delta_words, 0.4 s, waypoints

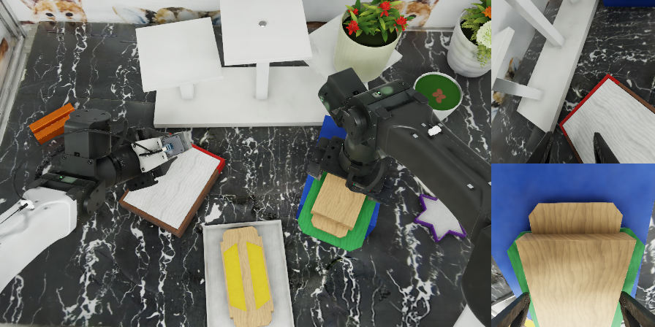R 170 734 319, 0 100 0, 90 0 -43, 90. L -149 728 392, 54 59 60, 33 51 -80, 39. Camera 836, -1 90 44, 100 1 0

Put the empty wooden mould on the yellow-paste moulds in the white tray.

R right 1 down 1 near 2 tipaway 0 open 1 L open 1
